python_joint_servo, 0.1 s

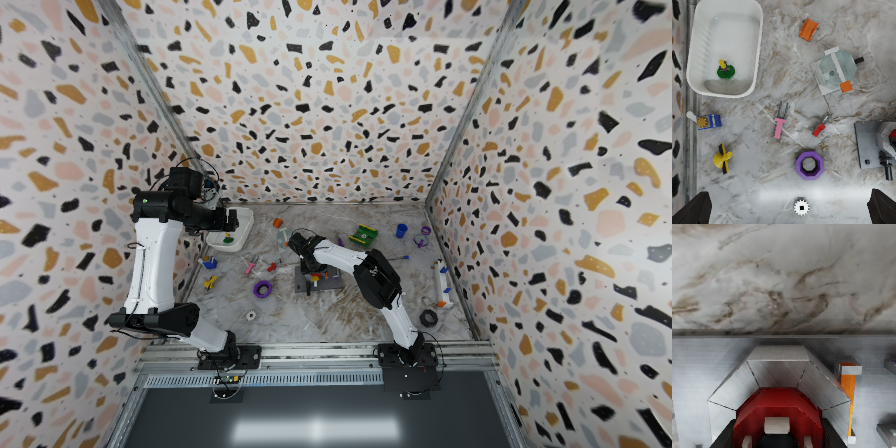R joints 51 124 98 -55 9 46, 310 28 58, 23 3 -97, 7 -100 -2, 47. L joints -1 91 122 -93 -1 -1, 313 304 355, 49 -1 -87, -1 -100 1, 94. Camera -138 -48 898, 64 -2 -77, -1 -100 1
right.servo_j([0.882, 2.156, 1.713, -0.956, 0.150, 0.795])
right.gripper.move(0.047)
left.servo_j([-0.014, 1.584, 2.127, -1.617, -0.014, -0.012])
left.gripper.move(0.094)

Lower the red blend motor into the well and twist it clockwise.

right.gripper.move(0.071)
